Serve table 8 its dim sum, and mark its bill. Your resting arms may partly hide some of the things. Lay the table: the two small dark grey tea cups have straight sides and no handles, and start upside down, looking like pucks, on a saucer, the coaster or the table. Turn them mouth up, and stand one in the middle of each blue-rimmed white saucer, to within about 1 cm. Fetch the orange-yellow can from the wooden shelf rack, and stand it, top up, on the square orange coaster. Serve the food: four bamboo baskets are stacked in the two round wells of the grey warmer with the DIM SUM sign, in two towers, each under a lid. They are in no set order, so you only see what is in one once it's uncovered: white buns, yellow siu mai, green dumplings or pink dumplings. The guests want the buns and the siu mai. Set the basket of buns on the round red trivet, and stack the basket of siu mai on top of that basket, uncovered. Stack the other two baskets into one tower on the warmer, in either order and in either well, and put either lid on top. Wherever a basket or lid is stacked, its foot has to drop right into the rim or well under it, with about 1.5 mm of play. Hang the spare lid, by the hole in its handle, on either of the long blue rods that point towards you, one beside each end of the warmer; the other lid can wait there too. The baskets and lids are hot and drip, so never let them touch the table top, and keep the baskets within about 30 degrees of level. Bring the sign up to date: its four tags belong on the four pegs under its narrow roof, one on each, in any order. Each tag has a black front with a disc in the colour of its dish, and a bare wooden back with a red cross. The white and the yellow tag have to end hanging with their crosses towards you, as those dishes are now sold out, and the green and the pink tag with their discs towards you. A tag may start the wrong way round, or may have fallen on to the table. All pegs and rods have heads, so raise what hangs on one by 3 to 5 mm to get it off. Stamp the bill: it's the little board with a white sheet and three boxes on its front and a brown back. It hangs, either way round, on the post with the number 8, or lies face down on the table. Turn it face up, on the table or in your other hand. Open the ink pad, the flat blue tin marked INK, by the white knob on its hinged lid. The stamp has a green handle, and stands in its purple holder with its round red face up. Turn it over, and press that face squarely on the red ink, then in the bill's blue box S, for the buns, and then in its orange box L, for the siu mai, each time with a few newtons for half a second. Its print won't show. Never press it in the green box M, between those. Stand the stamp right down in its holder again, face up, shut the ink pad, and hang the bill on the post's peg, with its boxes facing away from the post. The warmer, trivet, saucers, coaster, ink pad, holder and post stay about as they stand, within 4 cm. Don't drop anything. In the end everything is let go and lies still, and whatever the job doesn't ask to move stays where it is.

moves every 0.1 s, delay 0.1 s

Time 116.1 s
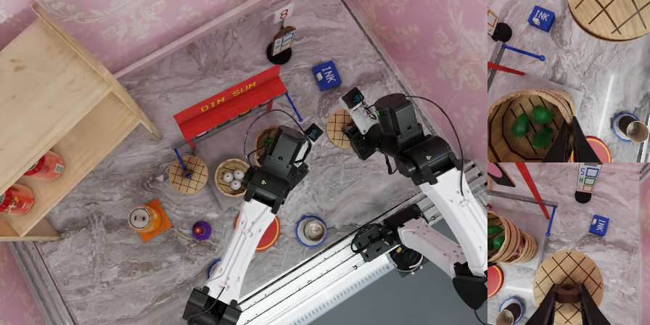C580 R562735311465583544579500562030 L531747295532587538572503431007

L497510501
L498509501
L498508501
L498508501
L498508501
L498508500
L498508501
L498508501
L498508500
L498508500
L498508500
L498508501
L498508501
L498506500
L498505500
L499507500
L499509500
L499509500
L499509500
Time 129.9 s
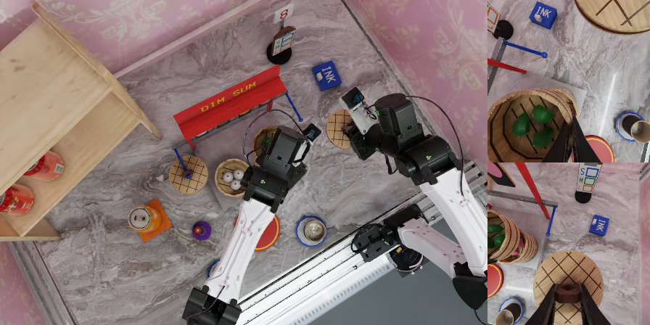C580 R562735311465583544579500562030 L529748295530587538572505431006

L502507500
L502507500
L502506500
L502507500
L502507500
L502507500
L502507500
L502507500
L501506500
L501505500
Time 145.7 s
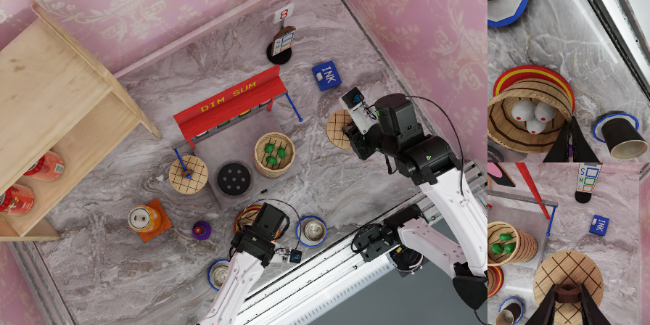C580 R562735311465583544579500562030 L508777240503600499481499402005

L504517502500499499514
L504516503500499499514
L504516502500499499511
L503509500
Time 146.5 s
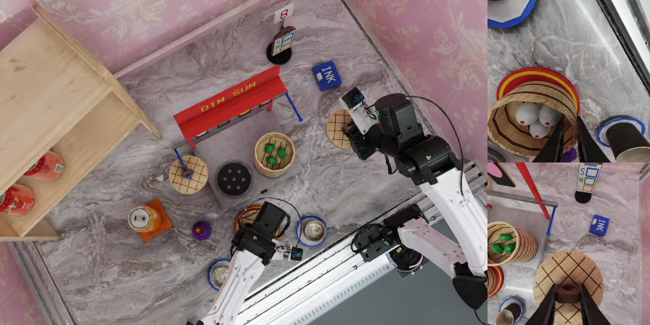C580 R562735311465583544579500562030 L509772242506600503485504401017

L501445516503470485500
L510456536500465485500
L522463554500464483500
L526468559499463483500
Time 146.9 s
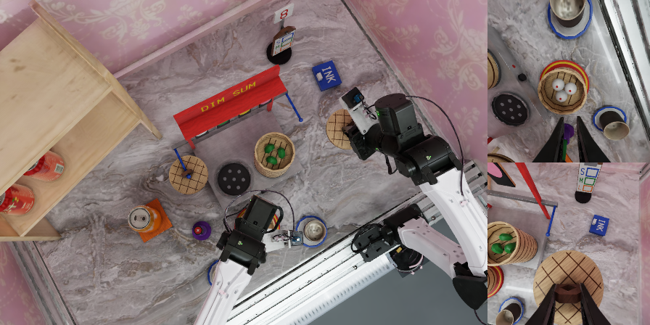C580 R562735311465583544579500562030 L511756253518597513513510401018

L525468559499462482500
L525465561500462482500
L524465562501461481500
L523467563501461482500
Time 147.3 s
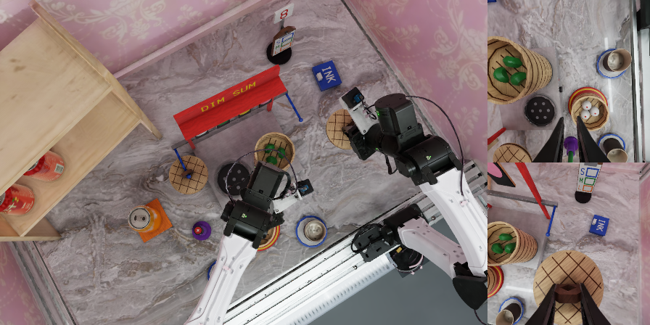C580 R562735311465583544579500562030 L520744273529593525549508413018

L521488549499470486500
L518507537498478489500
L511519520497487494500
L509518515498492496500
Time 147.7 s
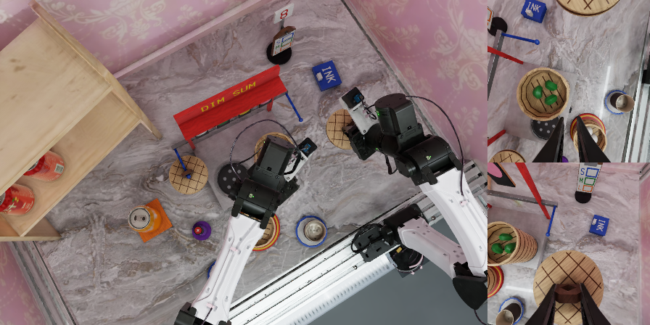C580 R562735311465583544579500562030 L525742285531590531569501428018

L508512513501496497500
L508511512502498498500
L507510511
L506511509
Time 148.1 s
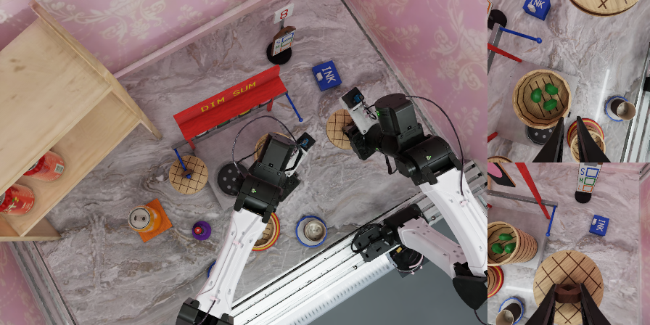C580 R562735311465583544579500562030 L526743287532589533572500430018

L506511507
L505509506
L505508506
L505508506
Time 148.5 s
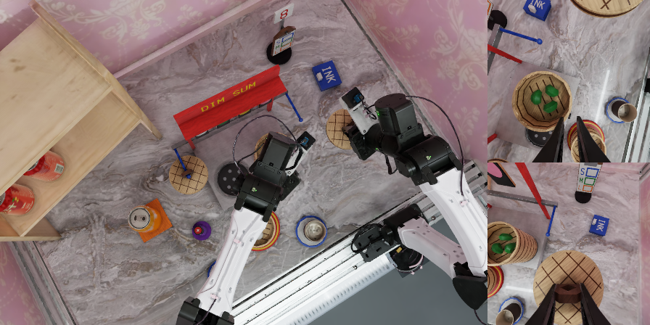C580 R562735311465583544579500562030 L526744288532589533572500430018

L505508505
L505508505
L505508505
L505508505
L505508505
L504508505
L503506503
L501503502
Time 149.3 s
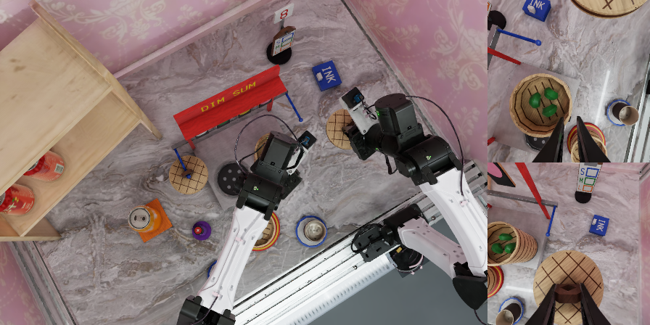C580 R562735311465583544579500562030 L527746289532589533572500430018

hold
hold
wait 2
L506511503500504499500
L511523505500509498500
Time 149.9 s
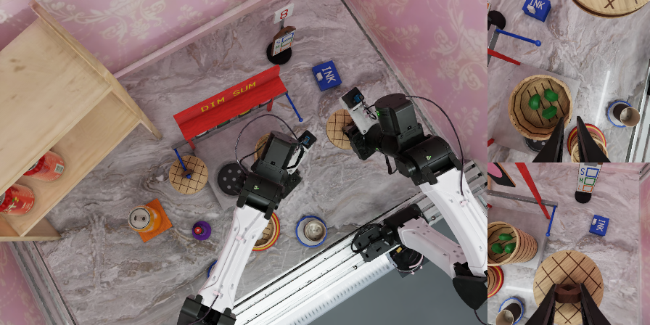C580 R562735311465583544579500562030 L527746289533588533572500430018

L512527506500509499500
L512526506500508499500
L510515506501506499500
L509507506502505498500
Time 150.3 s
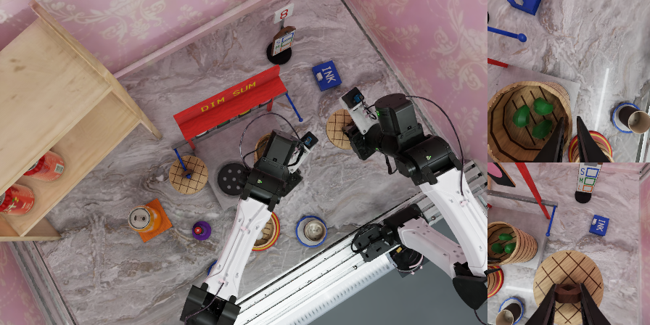C580 R562735311465583544579500562030 L530755291534589530568498426018

L506503504502503499500
L503501503502501500500
L502499502502501500482
L501498501501501500482
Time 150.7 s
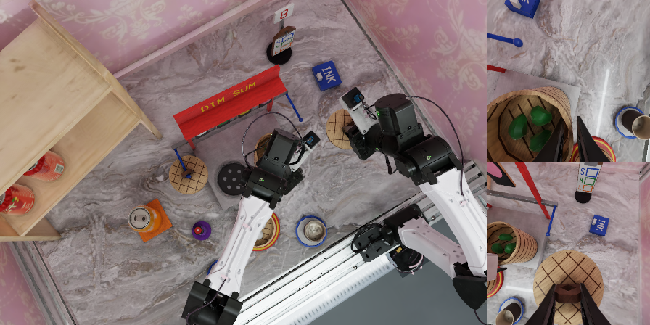C580 R562735311465583544579500562030 L531756292535588531567499426008

L500498500500501500493
L500498500500501500493
L500485499500501500493
L500473499
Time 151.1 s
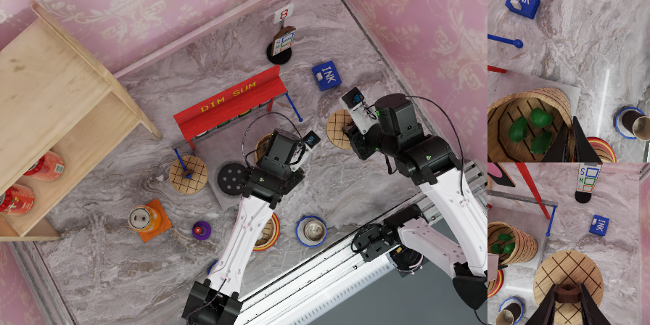C580 R562735311465583544579500562030 L531756292535589530567499426008

L491451495502501499493
L482434491504502498493
L463457479503502498493
L447477470503502499493
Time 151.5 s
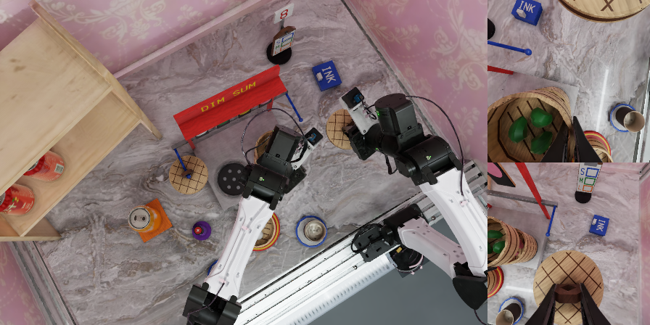C580 R562735311465583544579500562030 L529748290536589529566498425008

L434492464504502499493
L435495471507503498493
L458511485509504498493
L478527495508504498493
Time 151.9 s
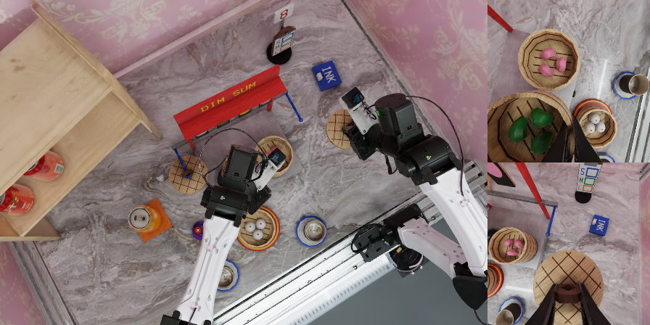C580 R562735311465583544579500562030 L506754277533591525569495428008

L495526504508505498493
L503517509508504497493
L504503514510503497493
L504500513508503497493
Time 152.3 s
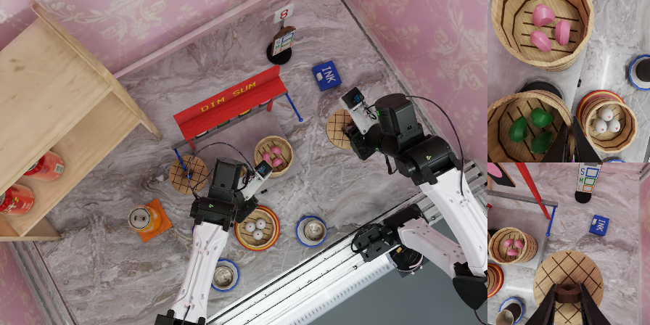C580 R562735311465583544579500562030 L504764276533591526567497426008

L503501509506502498493
L502502507504502498493
L502501505503502498493
L501499504503502499493
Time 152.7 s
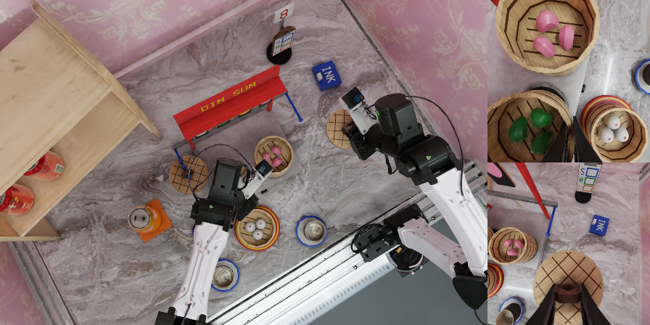C580 R562735311465583544579500562030 L504766277534590529567498426008

L501496503503502499493
L501495503502502499493
L501494503502502499493
L501494503502502499493
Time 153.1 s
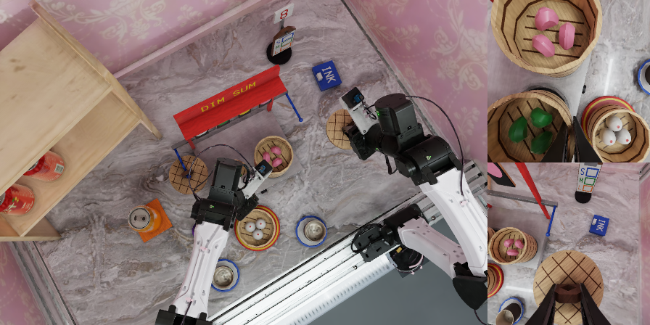C580 R562735311465583544579500562030 L504767277534589529567499426008

L501494503502502499493
L501494503502502499493
L501494503502502499493
L501494503502502499493
L501494503
L501495503
L501495503
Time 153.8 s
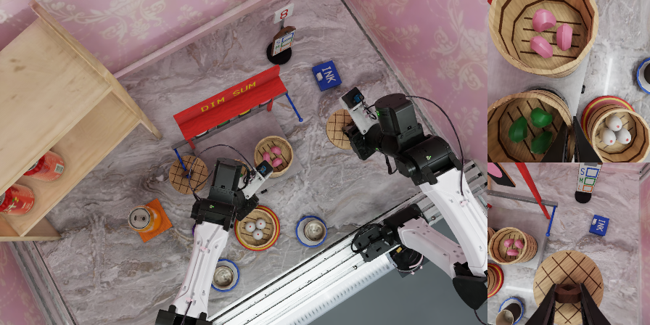C580 R562735311465583544579500562030 L505767277535589529566499425008

L500495503
L500495503
L501495503
L501495503
L501495503
L500495503
L500495503
L500495503
L501495503
L501496502
L500498500
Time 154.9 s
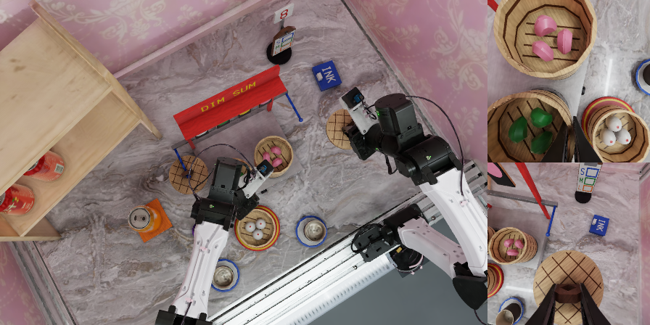C580 R562735311465583544579500562030 L505766278535589530565499424008

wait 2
L499506500
L499511501499501499493
L499515502
L498518501
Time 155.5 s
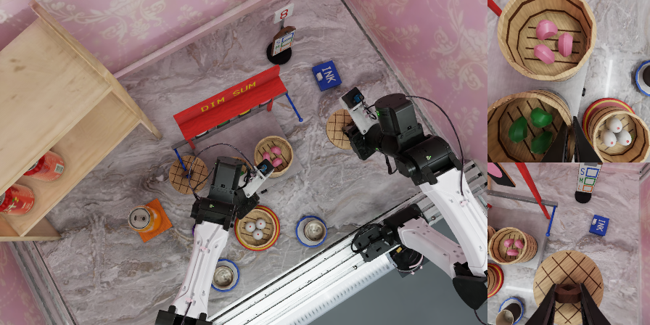C580 R562735311465583544579500562030 L506766279537588530564499424008

L497518500
L497516498
L497514497
L497512497
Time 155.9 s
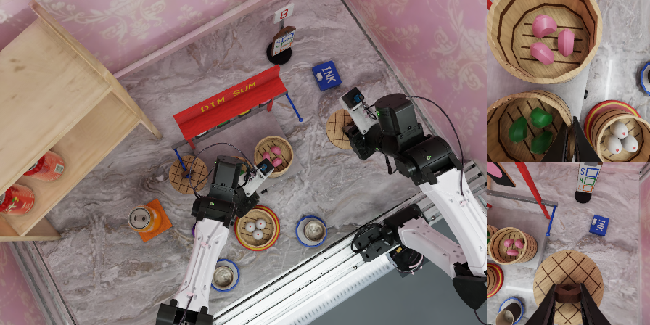C580 R562735311465583544579500562030 L506769279537588530564499423008

L497510497
L497510497
L496510496497499501493
L496510496497499501493
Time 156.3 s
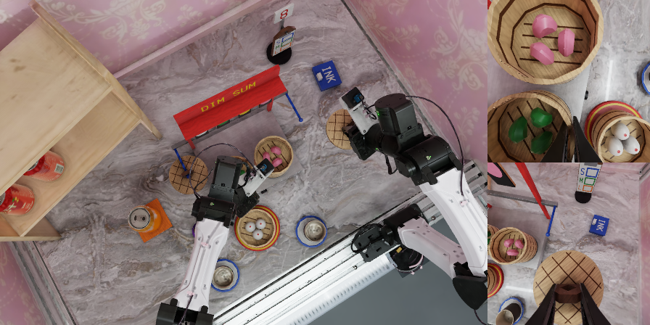C580 R562735311465583544579500562030 L506769279537588530564499423008

L496510496497499501493
L496509496
L496509496
L497508497
L497507497
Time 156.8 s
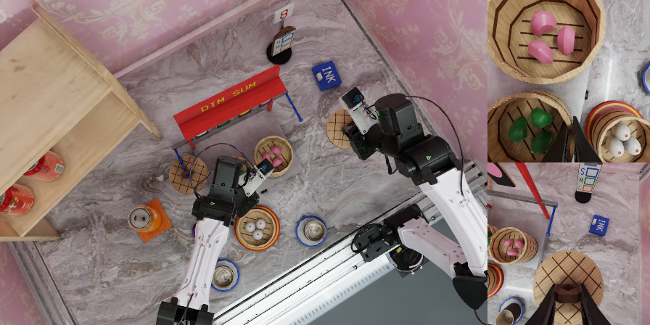C580 R562735311465583544579500562030 L506770279537588530564499423008

L497506497
L497506497
L497505497
L497505497
L497505497
L497505497
L497505497
L497505497
L497505497
L497505497
L498504497
